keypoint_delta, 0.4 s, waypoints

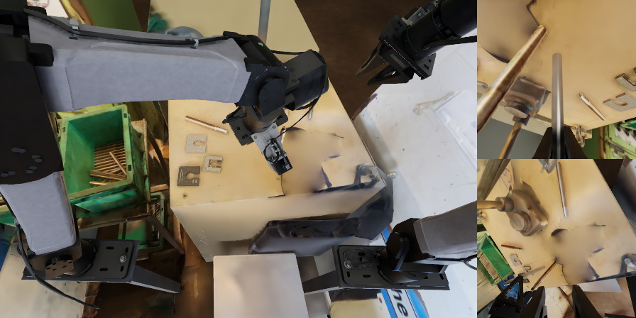R 259 316 391, -35 90 27, 81 44 -39, 29. L 37 419 344, 0 88 48, -87 23 -43, 13. Camera 535, 1 85 53, 100 -1 0

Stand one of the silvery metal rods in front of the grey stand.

R500500500496498502504502498 L526502450483457558465470538
